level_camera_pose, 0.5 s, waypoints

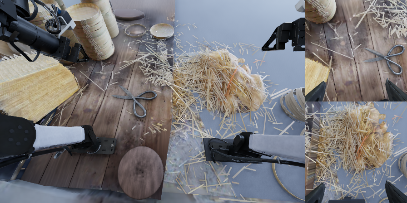R 395 252 323, 4 86 50, 100 -1 -7, 92. L -301 299 363, 18 88 45, 95 -3 -32, 92. Camera 573, -3 88 48, 100 3 0
R599563331504586550600499493092 L425575341518588545595497468092

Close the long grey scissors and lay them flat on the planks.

L436589341552581529554495416092
